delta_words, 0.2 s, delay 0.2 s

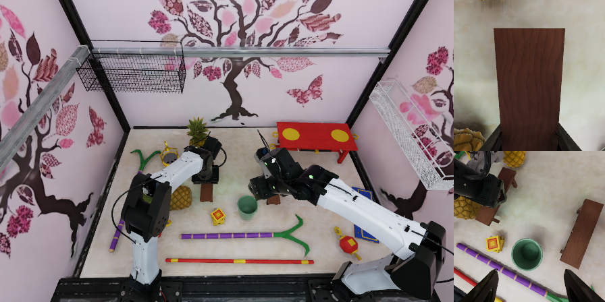R 113 662 400, -35 80 48, 89 13 43, 71. L -77 815 510, 2 97 25, 100 -2 0, 48. Camera 880, 0 77 63, 100 0 0

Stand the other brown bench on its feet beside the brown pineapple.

R right 18 down 16 near 14 tipnear 8 ccw 9 tipright 12 close 1 L left 1 up 3 near 1 tipaway 0 close 11
